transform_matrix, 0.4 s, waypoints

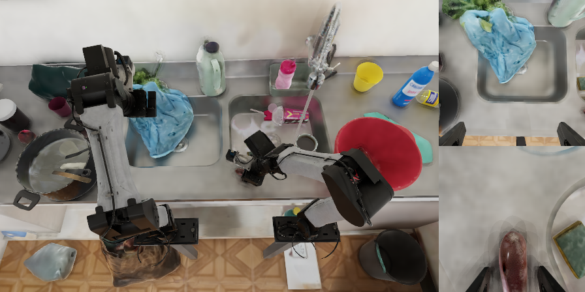R 198 -48 150, 14 33 -93, 91 -40 0, 49. L 280 278 457, 50 1 -87, 0 -100 -1, 95. Camera -152 44 1037, 47 1 -89, -2 -100 -2
right matrix: 0.378 0.915 0.144 0.198 0.854 -0.405 0.328 -0.048 0.359 -0.001 -0.933 0.150; gripper: 0.049
left matrix: 0.868 0.004 0.497 0.280 -0.002 -1.000 0.012 0.278 0.497 -0.011 -0.868 0.457; gripper: 0.095

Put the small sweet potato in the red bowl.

right matrix: 0.376 0.916 0.139 0.197 0.855 -0.401 0.328 -0.047 0.357 -0.004 -0.934 0.151; gripper: 0.034
left matrix: 0.867 0.004 0.498 0.280 -0.002 -1.000 0.012 0.278 0.498 -0.011 -0.867 0.457
